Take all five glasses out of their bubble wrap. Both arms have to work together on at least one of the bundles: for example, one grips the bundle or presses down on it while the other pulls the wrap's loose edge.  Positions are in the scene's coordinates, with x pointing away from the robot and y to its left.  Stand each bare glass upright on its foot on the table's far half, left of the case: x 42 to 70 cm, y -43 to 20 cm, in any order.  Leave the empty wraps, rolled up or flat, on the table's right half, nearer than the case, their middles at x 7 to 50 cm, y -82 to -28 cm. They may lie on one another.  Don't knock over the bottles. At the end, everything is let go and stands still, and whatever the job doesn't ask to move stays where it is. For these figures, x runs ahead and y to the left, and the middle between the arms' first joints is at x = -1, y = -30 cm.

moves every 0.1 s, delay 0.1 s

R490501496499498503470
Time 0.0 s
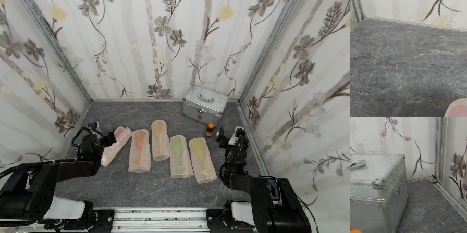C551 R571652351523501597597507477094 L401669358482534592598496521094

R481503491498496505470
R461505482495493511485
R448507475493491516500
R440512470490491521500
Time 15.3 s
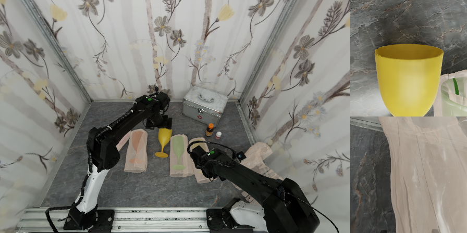C551 R566668312571560537540509409035 L482669363518597513598483491094

R468477483491487502500 L506548501491503507500
R469477484493481500500 L505554499491503507500
R472477487496477498500 L503552498491502507500
R474479492500472497500 L502540499494501504500
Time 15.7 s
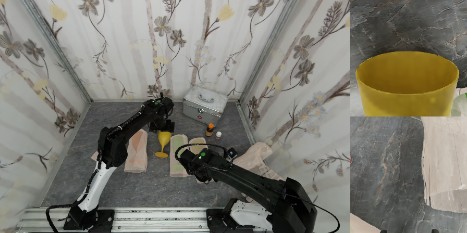C551 R553661311560564548557508418035 L484683364513599506599488491094

R472477497503469498500 L502530501497501502500
R466479499507469500529 L501519501
R459481500510470503529 L501513500
R448487496514474509514 L500510499
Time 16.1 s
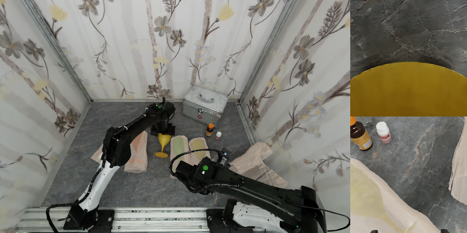C551 R542655308540564566580512441057 L484690364511599503599489491094

R441492492516478515500 L499510498
R436500488518483522500 L499510498
R435507486519487527500 L499510498
R445519488518490529500 L499509498
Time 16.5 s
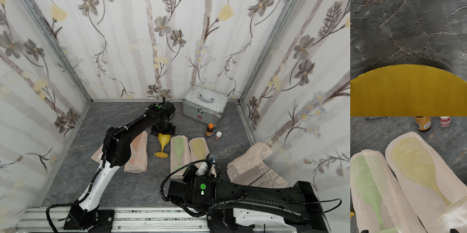C551 R522654304509558581590530468064 L485690364512599504599489491094

R452524490517492530500 L499506498
R464525495515494529500 L500501499500501501470
R468522498513494527500 L500497500501501500470
R474520500512495525500 L501496500501500500483
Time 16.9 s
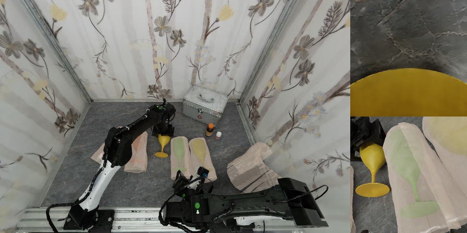C551 R510664299488548587584551484064 L484693363511599502599490490080

R477518500511495522500 L499496501501500500486
R480514500510496520500 L499484501503499500486
R482511500509496518500 L499473501506499500486
R486501500507498515500 L498448502513497499490
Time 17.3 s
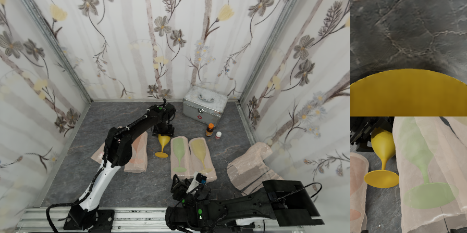C551 R506674298476538589576565493064 L485693363511599502599490490079

R490494500505499512500 L497424503519496499490
R494490501504501509500 L491404510525495497490
R499493502503501505500 L484395518529493497490
R502496502503501503500 L466405524529492499490
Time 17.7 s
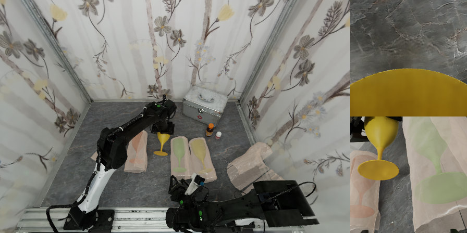C551 R502674298470533590569572497064 L484677362510598515599492488079

R503497501503501502500 L453418528527491502490
R503498501 L442428532526490504490
R502499501 L436430537527490505490
L436428536529491505490
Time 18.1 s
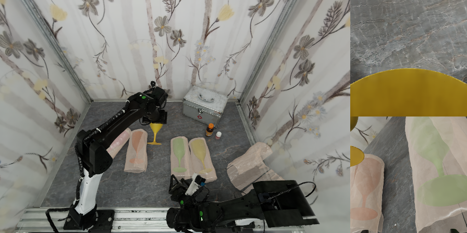C551 R502673298470530590568573498064 L473655369507593537600495493079

L438424535530492504490
L450431529527494503490
L460438525523495502490
L476456516517497502490
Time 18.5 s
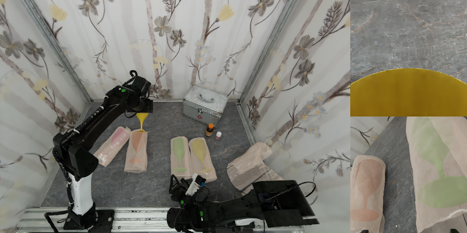C551 R503673299470530591568574498064 L456640378500583555600500500079

L487469510512498501490
L493473507510499500490
L494473505510498499490
L494473505510498498490
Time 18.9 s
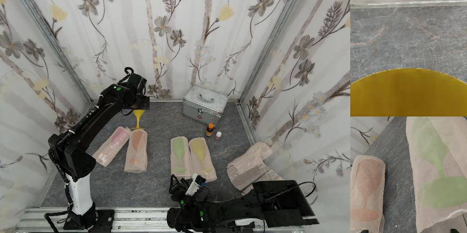C551 R503673299470530591568574498064 L453637380498581559600503500079

L494474505510498498490
L494476504508498498490
L495482503506498499490
L496491502503499499490
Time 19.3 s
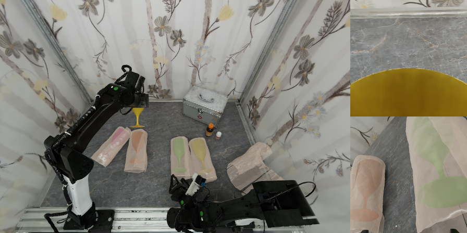C551 R503673299470530591568574498064 L452632380498577564600502501079

L498498502
hold
hold
hold
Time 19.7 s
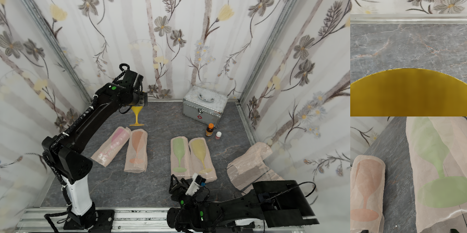C551 R503673299470530591568574498064 L451630381498575566600502502079

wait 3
L501501499
hold
L501502499
L501502499
R497507501 L491502504503499500490
R494514503 L481502509506498501490
R490518508 L461501519513497501490
R487515513 L448496530521496502490
R483508516499498505500 L439493538527495502490
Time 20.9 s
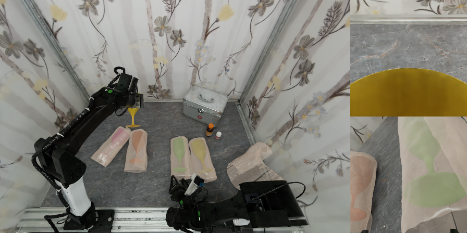C551 R503679300473531591572570498064 L442634382495573568600503504079

R480503517499497507500 L439486545531496502490
R478501518500496507500 L440482549534497502490
R478501518500496506500 L441480549535498502490
R478500517500496506500 L441479548536498503490
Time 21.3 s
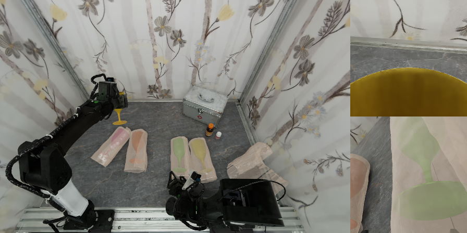C551 R501684306474532591572569496064 L418638391486557581599505513079

R478498516500496507500 L441476547537498503490
R480495510501496507500 L444484547535499504490
R482492505501496507500 L445500546531500504490
R484490502501497507460 L450522542525501504490
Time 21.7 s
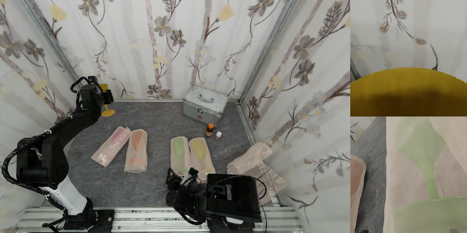C551 R499686310473533591572569497064 L395634403479529593598502522079

R486490502501498506460 L453533537521501503490
R487491502501498505460 L457539533519502503490
R489492502500498504476 L459540531518502503490
R491494501500499503488 L472536525516503503490
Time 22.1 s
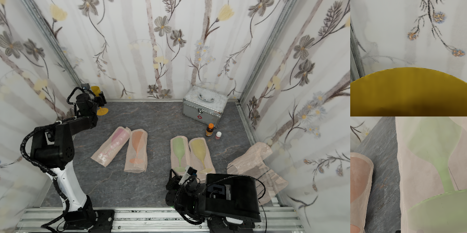C551 R497685311471531590570572498013 L379647411475515596597501525079

R492496500 L484530519514503502490
R492496500499499503500 L498519512512504502490
R492495500499499503500 L504513510510504502490
R482494498499498503497 L505509509509503502490
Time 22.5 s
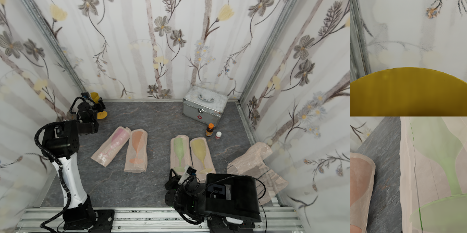C551 R496684311471530591570571499005 L370663416475508596597500526079

R472493496499497503497 L504510507507503501490
R453489493499497503497 L504509507505502501490
R440488489499496503497 L504508506503502501490
R440483489499496498497 L504507506503502501490
